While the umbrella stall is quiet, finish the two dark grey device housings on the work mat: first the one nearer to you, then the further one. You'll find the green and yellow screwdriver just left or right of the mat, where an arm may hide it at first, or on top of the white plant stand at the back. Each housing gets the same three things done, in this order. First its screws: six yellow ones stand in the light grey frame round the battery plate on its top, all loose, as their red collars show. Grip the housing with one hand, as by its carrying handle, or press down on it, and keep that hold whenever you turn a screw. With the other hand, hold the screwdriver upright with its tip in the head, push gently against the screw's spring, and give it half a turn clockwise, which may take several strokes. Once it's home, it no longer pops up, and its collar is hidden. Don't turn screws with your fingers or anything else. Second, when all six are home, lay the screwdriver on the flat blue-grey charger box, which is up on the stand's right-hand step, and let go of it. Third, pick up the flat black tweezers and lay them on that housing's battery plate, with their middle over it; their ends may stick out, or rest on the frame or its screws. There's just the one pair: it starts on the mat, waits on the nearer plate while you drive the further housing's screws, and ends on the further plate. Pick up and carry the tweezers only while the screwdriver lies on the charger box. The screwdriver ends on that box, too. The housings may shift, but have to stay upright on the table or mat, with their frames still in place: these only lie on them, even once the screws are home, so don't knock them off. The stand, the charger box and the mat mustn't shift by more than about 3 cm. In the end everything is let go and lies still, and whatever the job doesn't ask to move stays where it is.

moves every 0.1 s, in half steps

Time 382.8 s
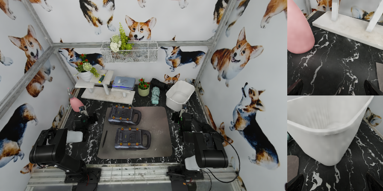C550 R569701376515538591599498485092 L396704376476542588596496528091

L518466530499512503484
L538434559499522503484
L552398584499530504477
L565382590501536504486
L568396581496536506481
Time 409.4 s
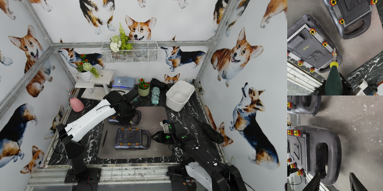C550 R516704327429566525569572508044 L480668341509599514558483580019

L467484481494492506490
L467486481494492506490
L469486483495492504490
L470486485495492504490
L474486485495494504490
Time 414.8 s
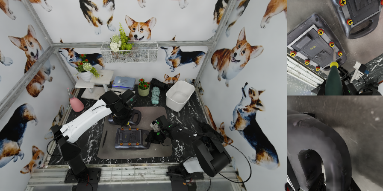C550 R506713325435576496576565503032 L476669339511599509556486582019

L497506499499498509490
L500506500500498506490
L502506499500498506490
L502506499
L502504499
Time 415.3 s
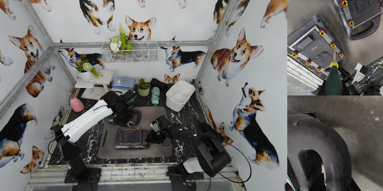C550 R506713325435576496576565503032 L476669338509599509556488582019

hold
hold
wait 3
L502508499497500503490
L501518497495500504490
L502524499494500506490
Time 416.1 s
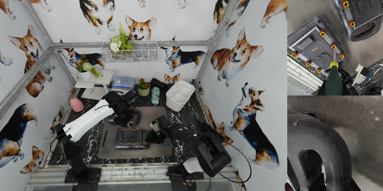C550 R506713325435576496576565503032 L476670338507599508556490582019

L500526500494500506490
L501526502494500506490
L501526502494500506490
L501528502494500506490
L501530502492500507490
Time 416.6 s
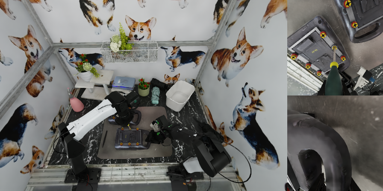C550 R506713325435576496576565503032 L477673339504600506556493582019

L502542506490500509490
L502554508487500513490
L501554508488546516490
L500554506491592518490
L499554503492630521490
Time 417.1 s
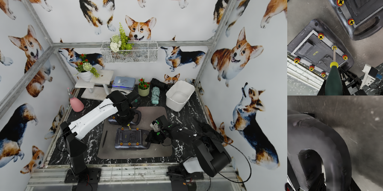C550 R506713325435576496576565503032 L477673339502600505573495568019

L499554503492650521490
L499554504493660523490
L499554504493666523490
L499554504493670523490
L499554504493672523490
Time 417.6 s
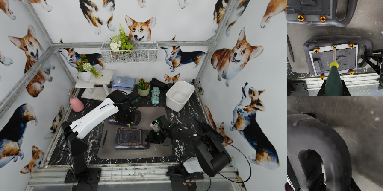C550 R506713325435576496576565503032 L476673339499600507598502483019

L501554504493672523490
L502554506495672523490
L504554505493672523490
L504554505493672523490
L503554503493672523490
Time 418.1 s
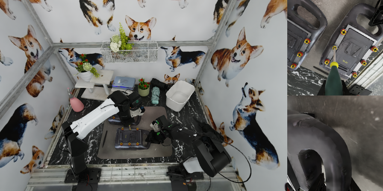C550 R506713325435576496576565503032 L476673340499599511538511408019

L503554503493672523490
L503554503492672521490
L503554501492672521490
L503554501492672521490
L504554501490672522490
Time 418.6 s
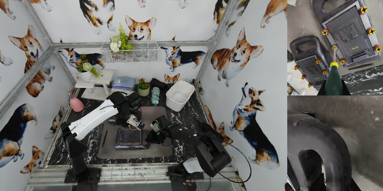C550 R506713325435576496576565503032 L476673340502599514442513419019

L500518494500626513490
L495482485508582499490
L492470482510544493490
L494456481511526488490
L479460486506510487490
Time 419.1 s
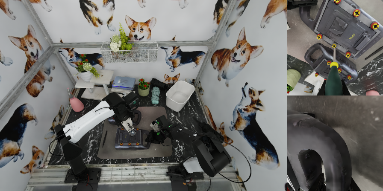C550 R506713325435576496576565503032 L475669339507598517414515451019

L467472490500502487490
L461484490497496490490
L461492491495494491490
L470498491493496492490
L478500490491496492490
